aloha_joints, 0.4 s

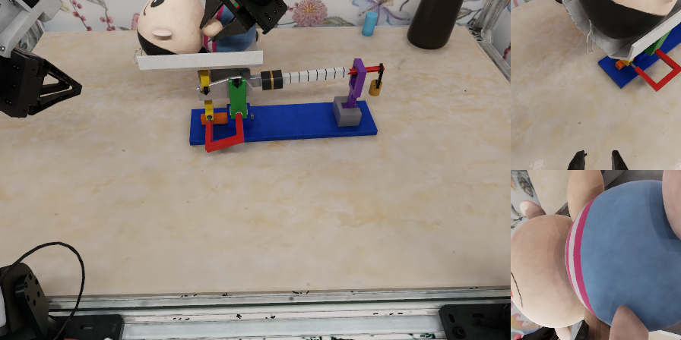R joints 42 114 112 -48 -17 73, 353 84 231, 25 63 -74, -31 -67 -68, 19. L joints 15 57 50 -47 35 38, 269 277 200, 62 -42 -66, -57 -82 -1, 21. Camera -111 36 481, 63 -1 -77, -2 -100 -1
[0.263, 0.995, 0.878, -0.817, 0.616, 0.660, 0.23, 0.740, 1.987, 1.947, -0.840, -0.302, 1.271, 0.21]

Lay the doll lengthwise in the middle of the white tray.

[0.263, 0.995, 0.878, -0.818, 0.616, 0.660, 0.23, 0.741, 1.985, 1.950, -0.868, -0.300, 1.273, 0.00]
